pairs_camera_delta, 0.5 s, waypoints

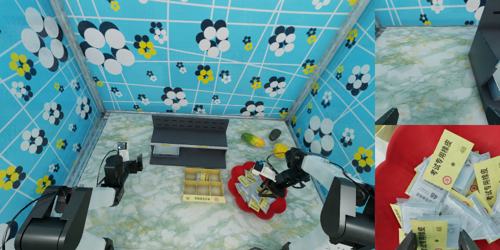R 315 278 754, -54 59 60, 47 -39 80, 42. L -265 142 825, 0 -41 91, 100 2 1, 93. Camera 797, 3 -67 -74

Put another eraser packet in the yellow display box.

R: position x=-68 y=-46 z=-13 rotation rx=+5.0 ry=+0.7 rz=-15.1 grip=-3 | L: position x=+0 y=+0 z=+0
